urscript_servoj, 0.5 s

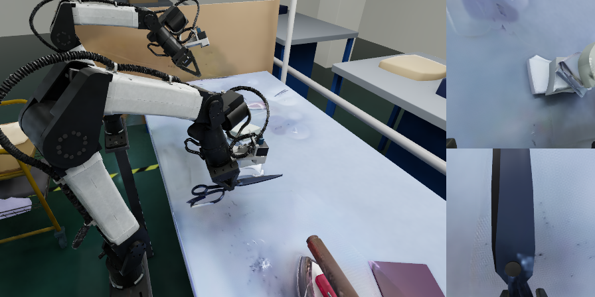R joints 26 82 56 -51 8 32, 268 -195 94, 27 -2 -96, -12 -99 -1, 18. L joints 8 70 62 -45 35 4, 318 247 216, 56 -49 -67, -28 -87 41, 94. Camera 81 -664 570, 28 76 -59, 94 -34 0
servoj([0.4547, 1.4287, 0.9843, -0.8874, 0.1389, 0.5547]) # right
rq_move(205) # right
servoj([0.1406, 1.2293, 1.0752, -0.7863, 0.6024, 0.0764]) # left
rq_move(1) # left

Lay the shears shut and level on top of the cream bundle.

servoj([0.7048, 1.7864, 1.7597, -1.3151, 0.2199, 0.9041]) # right
rq_move(255) # right
rq_move(0) # left
